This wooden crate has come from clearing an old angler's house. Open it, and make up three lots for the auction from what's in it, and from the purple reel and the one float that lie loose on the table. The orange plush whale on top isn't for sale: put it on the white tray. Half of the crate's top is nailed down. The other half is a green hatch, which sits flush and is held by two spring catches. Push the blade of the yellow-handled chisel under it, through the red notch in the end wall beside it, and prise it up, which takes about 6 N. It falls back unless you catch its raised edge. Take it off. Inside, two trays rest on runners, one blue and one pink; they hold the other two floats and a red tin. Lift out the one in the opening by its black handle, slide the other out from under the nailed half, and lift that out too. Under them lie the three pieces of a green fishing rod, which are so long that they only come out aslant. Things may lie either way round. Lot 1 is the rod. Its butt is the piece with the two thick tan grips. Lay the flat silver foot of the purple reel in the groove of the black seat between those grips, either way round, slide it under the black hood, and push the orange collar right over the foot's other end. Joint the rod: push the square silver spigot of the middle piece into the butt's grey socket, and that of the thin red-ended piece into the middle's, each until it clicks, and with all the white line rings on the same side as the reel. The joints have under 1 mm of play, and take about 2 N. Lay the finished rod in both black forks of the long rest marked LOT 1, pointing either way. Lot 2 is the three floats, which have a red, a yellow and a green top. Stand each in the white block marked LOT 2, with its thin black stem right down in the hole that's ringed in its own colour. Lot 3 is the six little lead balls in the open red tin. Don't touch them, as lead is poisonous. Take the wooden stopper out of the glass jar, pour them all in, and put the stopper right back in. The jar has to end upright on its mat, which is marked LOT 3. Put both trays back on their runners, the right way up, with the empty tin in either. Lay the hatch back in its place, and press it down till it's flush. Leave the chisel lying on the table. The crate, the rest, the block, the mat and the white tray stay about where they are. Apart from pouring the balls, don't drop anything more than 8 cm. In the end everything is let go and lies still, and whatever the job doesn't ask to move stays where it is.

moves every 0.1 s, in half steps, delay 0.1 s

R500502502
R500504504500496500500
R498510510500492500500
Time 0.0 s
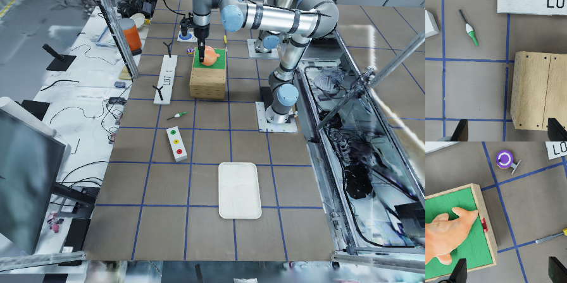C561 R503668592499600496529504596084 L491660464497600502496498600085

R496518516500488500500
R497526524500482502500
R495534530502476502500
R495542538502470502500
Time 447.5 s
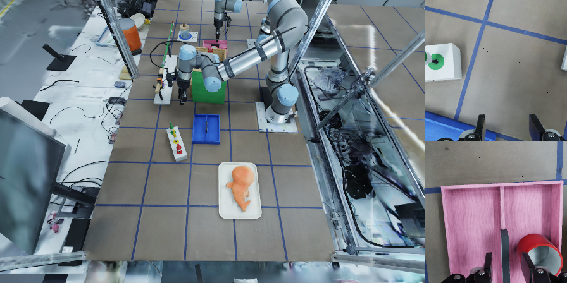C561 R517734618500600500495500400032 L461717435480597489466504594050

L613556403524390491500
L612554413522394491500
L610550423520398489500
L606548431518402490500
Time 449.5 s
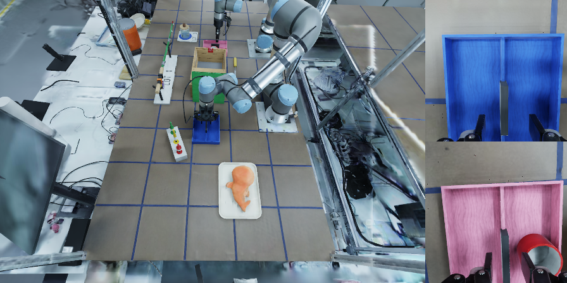C561 R517734618500600500495500400032 L498733411499600500400499500050

hold
L500510500500500500478
L500518500500500500478
L500526500500500500478
L502530500
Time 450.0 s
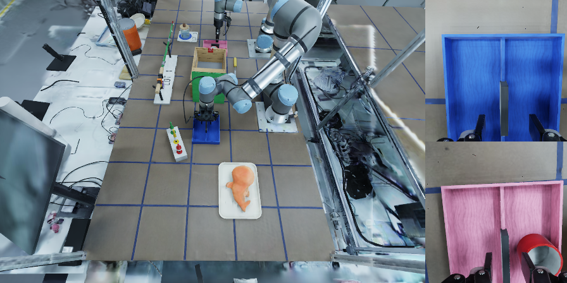C561 R517734618500600500495500400032 L498734411499600500400499500045

L502532500500500498488
L502530498
L502528498
L502522498
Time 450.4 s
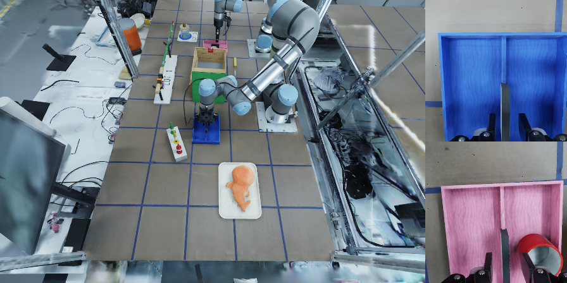C561 R517734618500600500495500400032 L498737411499600500400499500028

L502520500
L500520500
L500518500
L500518500
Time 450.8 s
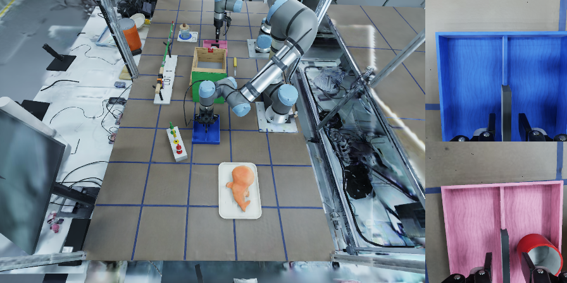C561 R517734618500600500495500400032 L498740411500600500400500500028

L500516500
L500516500
L500514500
L500512500
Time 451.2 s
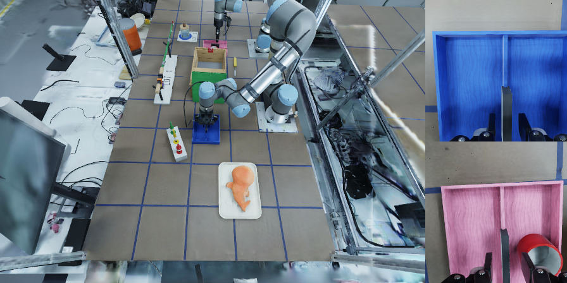C561 R517734618500600500495500400032 L498741410500600500400500500028

L500510500
L500510500
L500510500
L500510500
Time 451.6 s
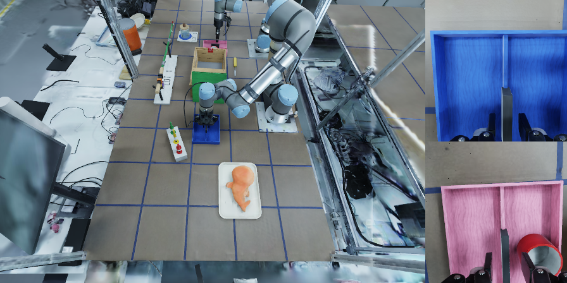C561 R517734618500600500495500400032 L498743410500600500400500500028

L502510500
L502510500
L502510500
L500510500
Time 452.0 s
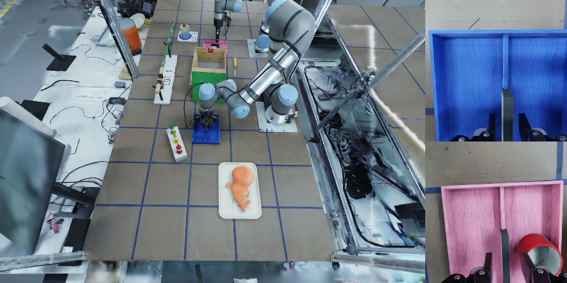C561 R517734618500600500495500400032 L498744411500600500400500500028

L500510500
L500510500
L500508500
L500506500
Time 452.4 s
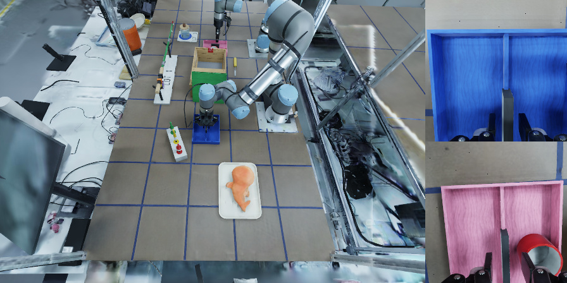C561 R517734618500600500495500400032 L498744410500600500400500500028

L500506500
hold
hold
hold
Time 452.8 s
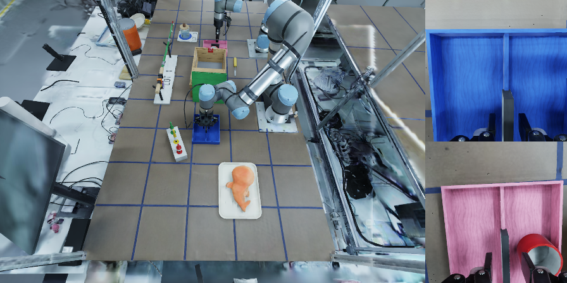C561 R517734618500600500495500400032 L498745410500600500400500500028

hold
hold
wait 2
L500498500500500500472
L500498500500500500472
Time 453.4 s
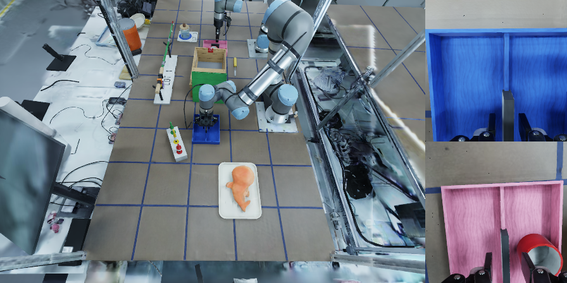C561 R517734618500600500495500400032 L498745410500600500400500500028

L500498500500500500472
hold
L500498500500500500482
L500498500500500502489
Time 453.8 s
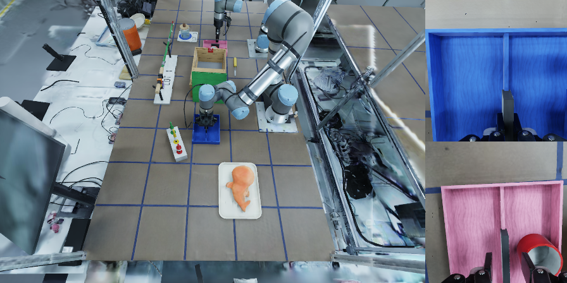C561 R517734618500600500495500400032 L498745411500600500400500500011

L500498500500500502489
L500498500500500502489
hold
hold
hold
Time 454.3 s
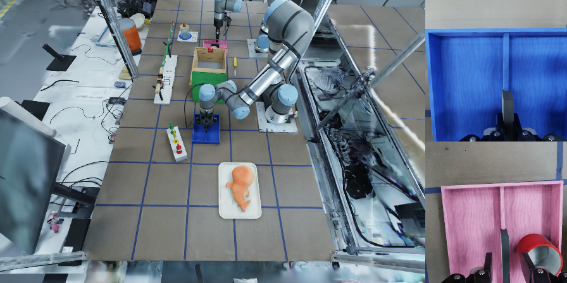C561 R517734618500600500495500400032 L498745411499600500400499500011

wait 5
L500468500
L500436500
L500396500
L500368500
L500350500
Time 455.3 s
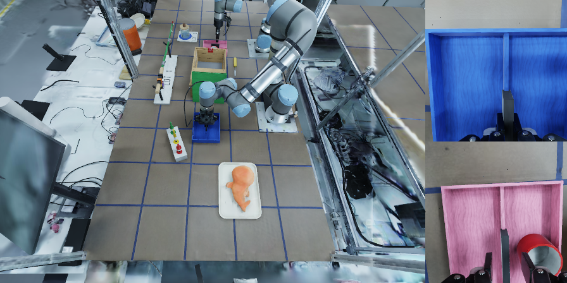C561 R518734618500600500495500400032 L498739411499600500400499500011

L500338500
L502342500
L502348502
L502386502
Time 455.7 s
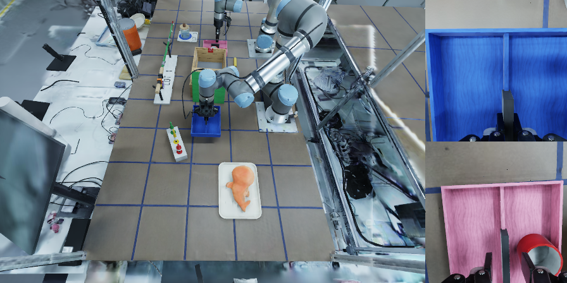C561 R518734618500600500495500400032 L498721410499600500400499500011

L502424502
L502456500
L500478500
L500488500
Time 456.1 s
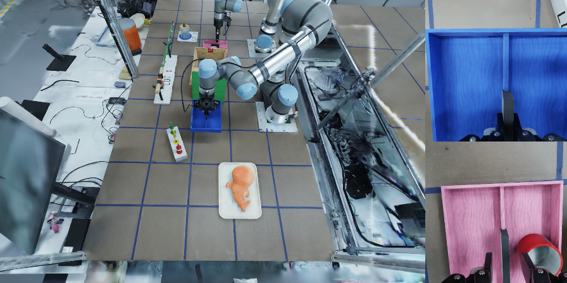C561 R518734618500600500495500400032 L498710411499600500400499500011

L500496500
hold
hold
hold
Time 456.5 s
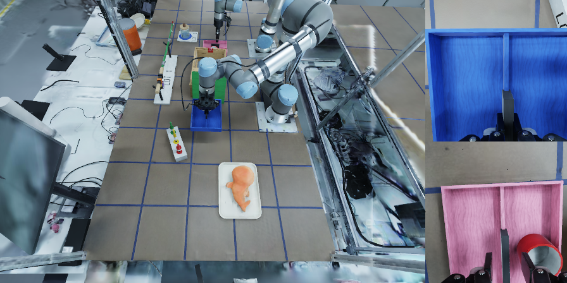C561 R518734618500600500495500400032 L498708411499600500400499500011

hold
hold
hold
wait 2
L490490510500506498490
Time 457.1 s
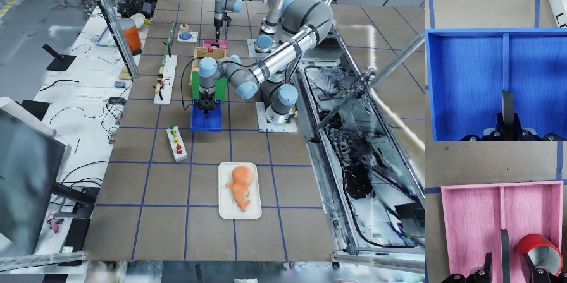C561 R518734618500600500495500400032 L498709411499600500400499500011

L465458541500520498490
L434412588500540500490
L406360645500564500490
L393314705500582500490
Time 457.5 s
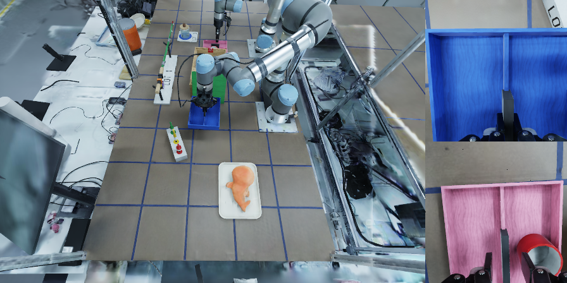C561 R518734618500600500495500400032 L495705415500600500400500507011

L415342676500570500490
L428322712500578500490
L454368659500558500490
L469348691500566500490
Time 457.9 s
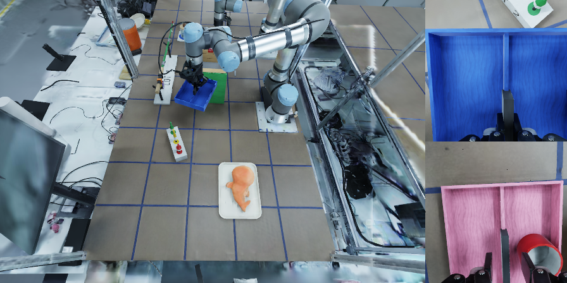C561 R518734618500600500495500400032 L483685437499600500407500537011

L486340708500570500490
L495370670500556500490
L506374666500554500490
L513402630500542500490
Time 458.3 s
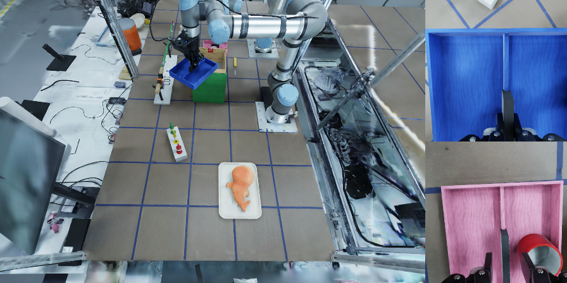C561 R518734618500600500495500400032 L480667459499600500420500560011

L512430592500530500490
L510454558500520500490
L507474532500512500490
L504486516
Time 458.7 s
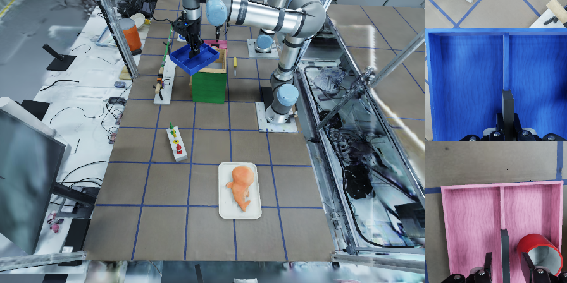C561 R518734618500600500495500400032 L481658472500600500429500571011

L502492508
L502494504
L502496504
hold
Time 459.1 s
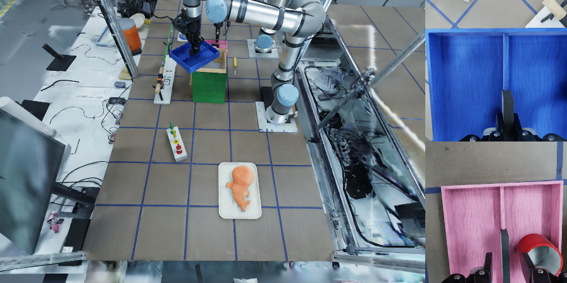C561 R518734618500600500495500400032 L481657473500600500431500572011

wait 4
L496514518500504500490
L490552570500522500490
L490608648500546500490
L502670734500574500490
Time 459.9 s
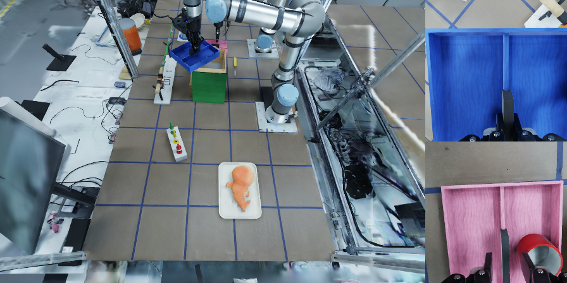C561 R518734618500600500495500400032 L481659476499600500433499575011

L507650706500564500490
L537686755500580500490
L537640691500560500490
L570670730500572500490
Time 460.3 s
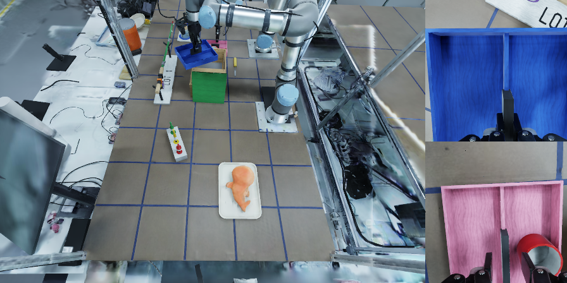C561 R518734618500600500495500400032 L482677502500600500457499590011

L561630674500554500490
L591654702498564500490
L574616650498548500490
L592624656498552500490
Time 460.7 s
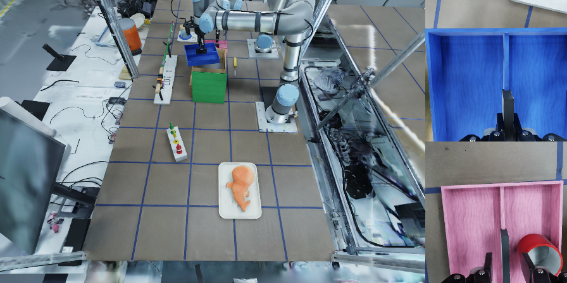C561 R517734618500600500495500400032 L489695527500600500482499598011

L583606628500544500490
L564578592500534500490
L544552559500522500490
L525530531500512500490
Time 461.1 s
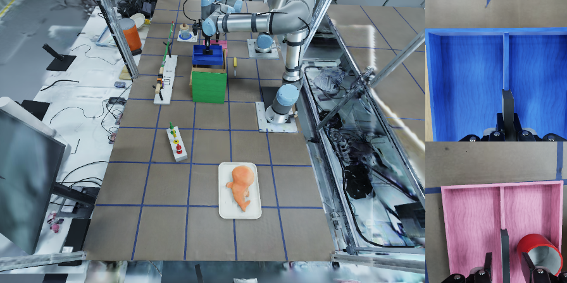C561 R517734618500600500495500400032 L499707542500600500500500600011

L512516516500506500490
L506508508
L502506504
hold
